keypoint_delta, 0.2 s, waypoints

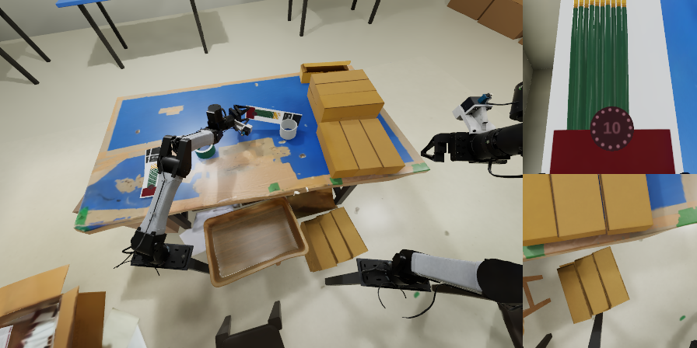R 469 414 305, 4 88 47, 100 -1 -8, 95. L -103 643 758, 77 13 63, -16 99 -2, 73. Camera 735, -4 85 52, 100 5 0

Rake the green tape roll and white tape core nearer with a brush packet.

R500500500 L490491476533475462525516452
